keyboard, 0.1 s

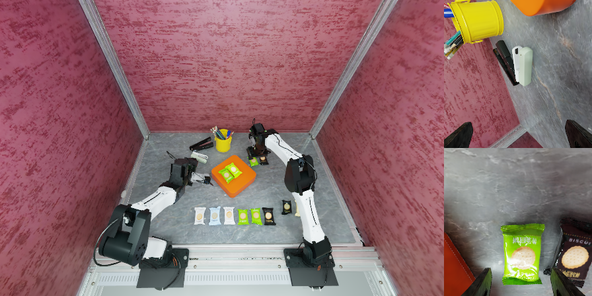R 198 840 638, -7 97 23, 96 1 26, 57. L -145 767 513, 15 55 82, -26 82 -50, 91. Camera 893, 1 77 64, 100 -1 0

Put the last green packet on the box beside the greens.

R> f6 w1
